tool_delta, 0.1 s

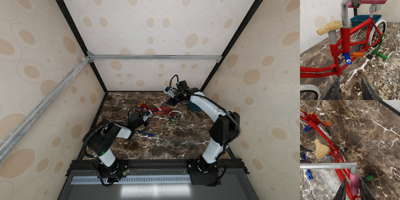R 156 594 476, -51 80 30, 64 13 76, 23. L 13 674 396, 72 25 65, 63 17 -76, 34. Camera 793, 1 76 65, 100 -1 0

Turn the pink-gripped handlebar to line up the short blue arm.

R502503502498500501501 L500500500500500500501
